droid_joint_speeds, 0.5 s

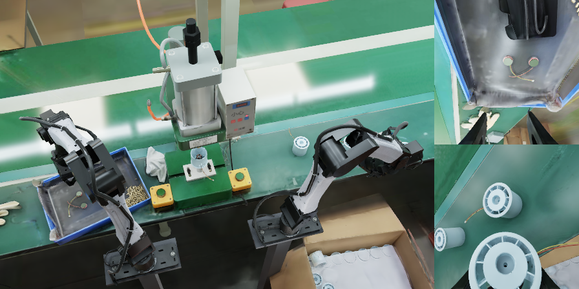R joints -82 101 61 -45 -39 -33, 153 -528 81, 64 1 -77, -55 -69 -47, 51. L joints 25 104 83 -68 -14 98, 291 413 122, -8 23 -97, -95 -31 1, 42. Camera -453 118 1215, 56 -14 -82, -25 -97 0

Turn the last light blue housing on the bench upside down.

[-0.12, 0.43, 0.32, 0.00, -0.34, -0.81, 0.88, 0.00, 0.00, 0.00, 0.00, 0.00, 0.00, 0.54]
